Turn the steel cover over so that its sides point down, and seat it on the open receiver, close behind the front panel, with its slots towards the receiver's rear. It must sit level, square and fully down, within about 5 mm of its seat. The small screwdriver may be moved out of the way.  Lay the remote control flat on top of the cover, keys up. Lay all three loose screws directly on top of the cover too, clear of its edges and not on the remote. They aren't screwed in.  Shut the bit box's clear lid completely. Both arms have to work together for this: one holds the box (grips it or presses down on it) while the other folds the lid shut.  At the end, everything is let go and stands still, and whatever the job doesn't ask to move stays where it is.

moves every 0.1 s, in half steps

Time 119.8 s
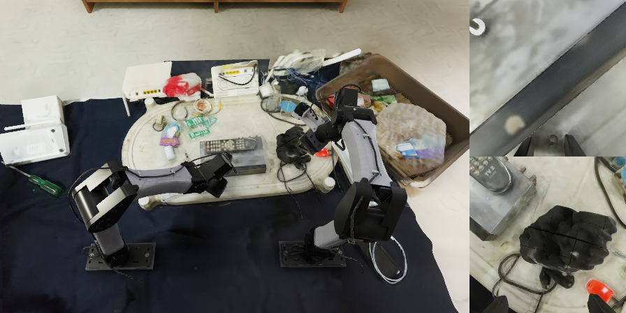C562 R556687367466589531569501572067 L484727343522591535583501445027

L509502503
L508502501
L508502501
L506502500
L506502500
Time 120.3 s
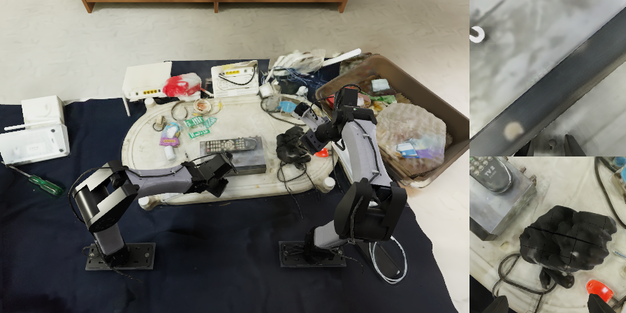C562 R556687367466589531569501572067 L485727343523591535583501445027

L504502499
hold
hold
hold
hold
L499502497498500499473
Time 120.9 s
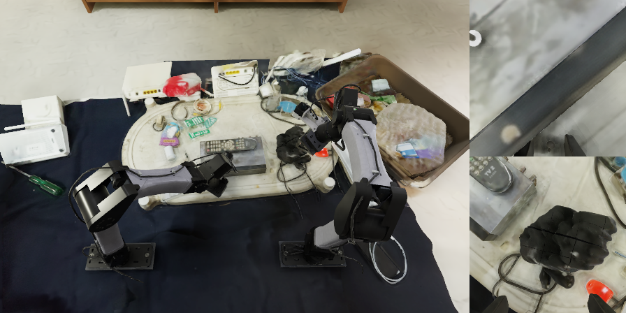C562 R556687367466589531569501572067 L486727344524591535583500444019

L499502497498500499473
L499502496497500501490
L499502496497500501495
L499502496497500501495
L499502496497500501495
L501490492
L502478488
L500450487
L500422489
